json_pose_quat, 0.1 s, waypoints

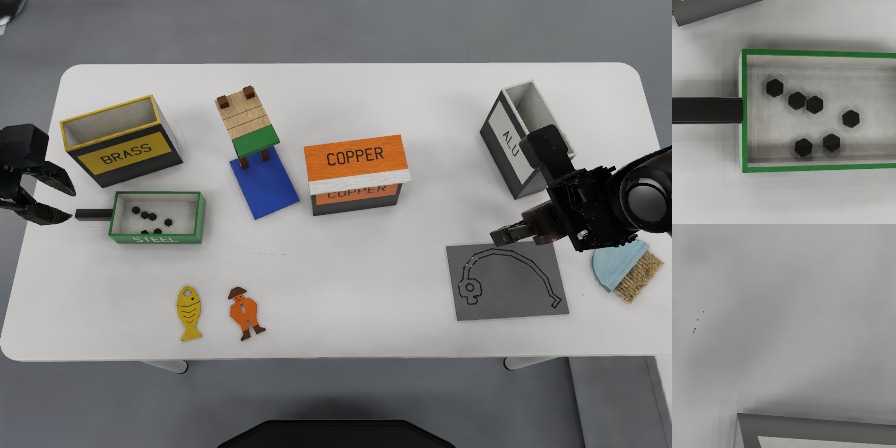R 460 -305 34, 25 12 -96, 43 -90 0, 54. L 478 450 87, 6 -27 -96, -100 0 -6, 33. Camera 145 8 848, 37 -1 -93, 0 -100 1
{"right": {"position": [0.460, -0.305, 0.034], "rotation": [0.029, -0.966, -0.220, -0.137], "gripper": 0.054}, "left": {"position": [0.478, 0.450, 0.087], "rotation": [0.075, 0.699, -0.702, 0.115], "gripper": 0.033}}

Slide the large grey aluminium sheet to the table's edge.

{"right": {"position": [0.449, -0.288, 0.031], "rotation": [0.001, -0.998, -0.041, -0.054], "gripper": 0.055}, "left": {"position": [0.478, 0.451, 0.087], "rotation": [0.075, 0.703, -0.698, 0.114], "gripper": 0.034}}
